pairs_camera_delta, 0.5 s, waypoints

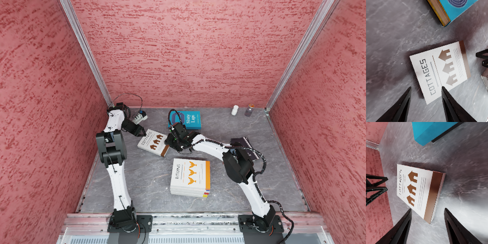R -79 128 1010, -50 19 84, 80 48 36, 58. L -254 69 1046, 47 46 76, 73 29 -62, 55. Camera 925, 1 -63 -77

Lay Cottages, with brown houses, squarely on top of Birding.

R: position x=+2 y=+14 z=+16 rotation rx=-0.9 ry=+0.6 rz=-0.6 grip=-1 | L: position x=+9 y=+30 z=+16 rotation rx=-7.8 ry=+0.7 rz=-12.2 grip=+5
